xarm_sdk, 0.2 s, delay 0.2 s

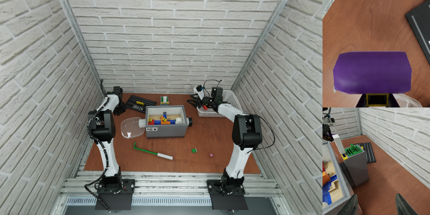R 511 -147 209, 51 80 -32, 85 -53 0, 56. L 459 366 98, 24 15 -96, 62 -78 3, 23. Camera -140 71 865, 65 -1 -76, 0 -100 2
right.set_servo_cartesian([511.2, -147.2, 208.9, 179.3, -71.6, 58.5])
right.set_gripper_position(498)
left.set_servo_cartesian([459.3, 366.4, 97.8, 178.0, -15.9, 39.0])
left.set_gripper_position(206)

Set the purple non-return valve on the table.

right.set_gripper_position(499)
left.set_servo_cartesian([395.2, 363.7, 137.2, 172.9, -9.0, 49.9])
left.set_gripper_position(96)
